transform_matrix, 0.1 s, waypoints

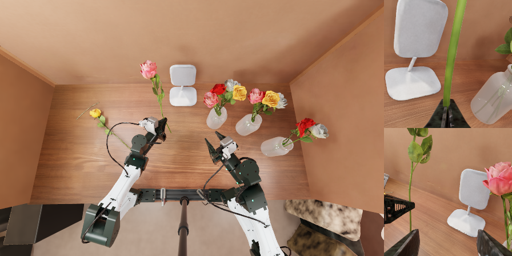R 266 -112 383, 81 56 -18, 57 -82 0, 50. L 374 94 242, 84 -51 -18, -44 -84 32, 4. Camera 149 -7 998, 24 -4 -97, 1 -100 4
right matrix: 0.151 0.568 0.809 0.266 0.102 -0.823 0.559 -0.112 0.983 -0.002 -0.182 0.383; gripper: 0.050
left matrix: 0.313 -0.442 0.841 0.374 0.187 -0.839 -0.511 0.094 0.931 0.317 -0.180 0.242; gripper: 0.004

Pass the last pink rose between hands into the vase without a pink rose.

right matrix: 0.141 0.660 0.738 0.250 0.090 -0.751 0.655 -0.068 0.986 -0.026 -0.165 0.417
left matrix: 0.005 -0.671 0.742 0.358 0.056 -0.740 -0.670 0.049 0.998 0.045 0.033 0.297; gripper: 0.000
